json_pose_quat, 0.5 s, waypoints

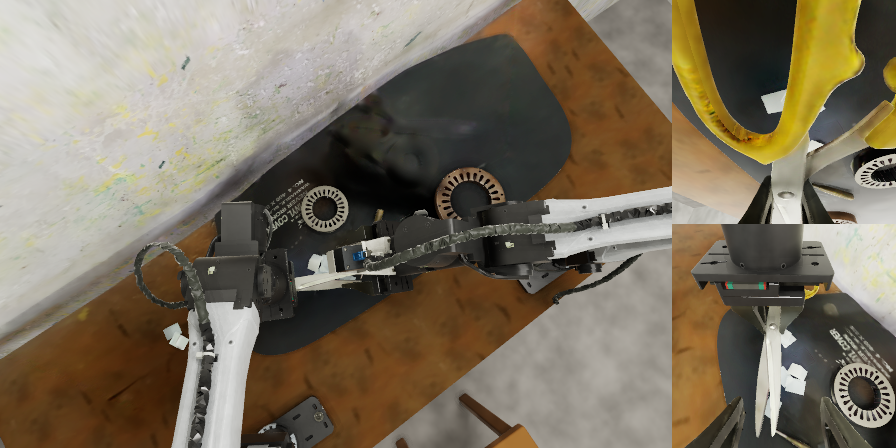R 184 47 139, 33 71 -62, 91 -42 1, 55. L 214 145 79, -10 -19 -98, 91 -42 -1, 21. Camera 153 88 764, 15 -10 -98, -54 -84 0
{"right": {"position": [0.184, 0.047, 0.139], "rotation": [0.233, -0.757, -0.486, -0.370], "gripper": 0.055}, "left": {"position": [0.214, 0.145, 0.079], "rotation": [0.052, 0.838, 0.535, -0.091], "gripper": 0.021}}

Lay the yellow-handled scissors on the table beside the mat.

{"right": {"position": [0.216, -0.033, 0.099], "rotation": [0.261, -0.572, -0.744, -0.227], "gripper": 0.044}, "left": {"position": [0.184, 0.283, 0.079], "rotation": [0.055, 0.844, 0.526, -0.092], "gripper": 0.000}}
